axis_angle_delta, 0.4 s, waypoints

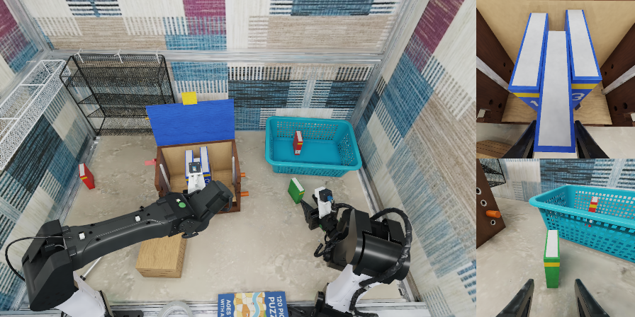R 343 -314 77, 91 36 -21, 37 -93 0, 43. L 323 46 179, 80 9 -59, 11 -99 -1, 38. Camera -115 -61 876, 63 -1 -78, -2 -100 0

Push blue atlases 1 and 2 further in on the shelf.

right rotation: -0.19 -0.09 -0.98 0.1; gripper: 4.4
left position: -4.0 -0.5 -0.4; rotation: -0.31 -0.95 -0.06 7.2; gripper: 2.0
